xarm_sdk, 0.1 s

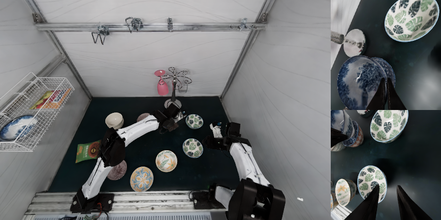R 273 -311 101, 46 35 -81, 6 -93 -36, 39. L 419 -121 93, 48 -31 -82, -83 -47 -31, 6. Camera -62 -61 798, 64 -1 -76, -1 -100 0
right.set_servo_cartesian([272.7, -310.8, 100.6, -156.0, -26.9, -7.6])
right.set_gripper_position(359)
left.set_servo_cartesian([418.8, -121.1, 92.6, -159.3, -28.9, -71.1])
left.set_gripper_position(52)

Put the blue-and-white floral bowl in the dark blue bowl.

right.set_servo_cartesian([272.7, -310.8, 100.6, -155.9, -27.0, -7.6])
right.set_gripper_position(366)
left.set_servo_cartesian([414.9, -120.9, 79.9, -159.3, -27.3, -71.1])
left.set_gripper_position(0)
